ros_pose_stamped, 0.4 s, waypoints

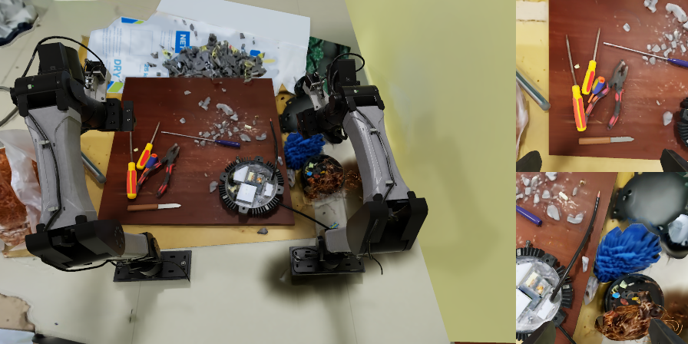R 311 -206 246, 45 18 -87, 32 -95 -3, 72. L 275 292 321, 48 0 -88, 1 -100 1, 92. Camera -190 -28 888, 49 -3 -87, -4 -100 2
right_pose: {position: {x: 0.3107, y: -0.2056, z: 0.2457}, orientation: {x: -0.956, y: -0.151, z: -0.246, w: 0.055}}
right_gripper: {position: 0.0720}
left_pose: {position: {x: 0.2746, y: 0.2917, z: 0.3209}, orientation: {x: 0.969, y: 0.007, z: 0.248, w: 0.003}}
left_gripper: {position: 0.0920}

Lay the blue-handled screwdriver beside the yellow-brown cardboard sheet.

right_pose: {position: {x: 0.3520, y: -0.1178, z: 0.1938}, orientation: {x: -0.903, y: -0.307, z: -0.276, w: 0.118}}
right_gripper: {position: 0.0585}
